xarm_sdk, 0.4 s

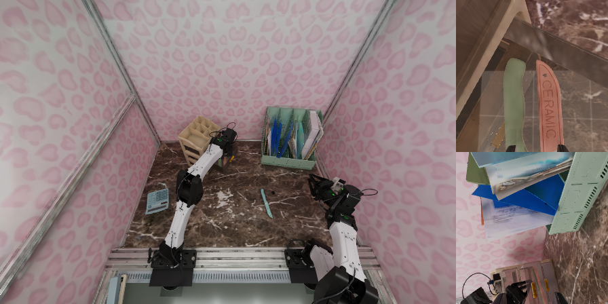R 297 -344 214, 93 26 -25, -25 -6 -97, 33. L 530 88 138, 54 10 -83, 0 -99 -12, 30. Camera -93 40 898, 63 2 -77, 0 -100 -2
right.set_servo_cartesian([296.9, -344.3, 214.0, -104.7, 0.5, -74.6])
right.set_gripper_position(294)
left.set_servo_cartesian([530.3, 87.7, 137.9, -171.6, -32.6, -4.8])
left.set_gripper_position(261)

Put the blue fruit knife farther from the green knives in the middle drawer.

right.set_gripper_position(299)
left.set_servo_cartesian([490.5, 60.8, 212.2, -173.9, -39.0, -2.1])
left.set_gripper_position(442)
